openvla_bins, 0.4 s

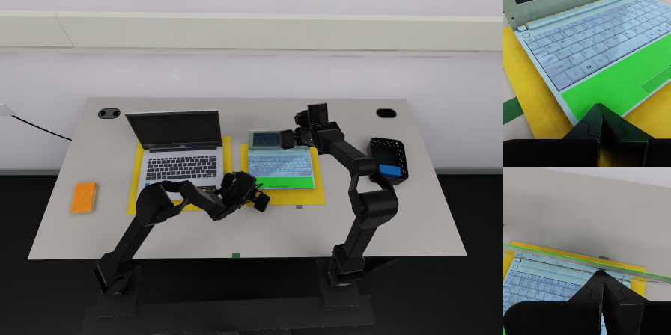R 176 -118 1024, -16 -18 97, 97 -19 13, 0. L 8 70 1084, 45 -28 85, 83 48 -28, 0. Camera 1000, 2 -50 -86

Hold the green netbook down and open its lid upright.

128 110 138 128 128 128 0 128 128 128 128 128 128 0
